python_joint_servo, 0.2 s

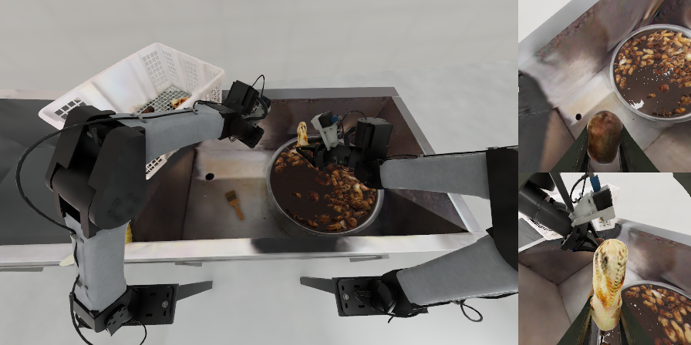R joints 5 102 39 28 -43 -14, 391 -150 92, 54 73 -41, 74 -65 -18, 32. L joints -32 130 96 -22 -1 9, 476 -1 49, 48 -30 -82, -63 -77 -9, 32. Camera 59 -2 564, 47 -3 -88, -3 -100 1
right.servo_j([0.087, 1.773, 0.689, 0.489, -0.757, -0.237])
right.gripper.move(0.032)
left.servo_j([-0.563, 2.265, 1.679, -0.383, -0.009, 0.157])
left.gripper.move(0.032)

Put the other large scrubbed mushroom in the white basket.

right.servo_j([0.088, 1.731, 0.685, 0.513, -0.804, -0.177])
right.gripper.move(0.030)
left.servo_j([-0.630, 2.441, 1.631, -0.173, 0.003, 0.194])
left.gripper.move(0.030)
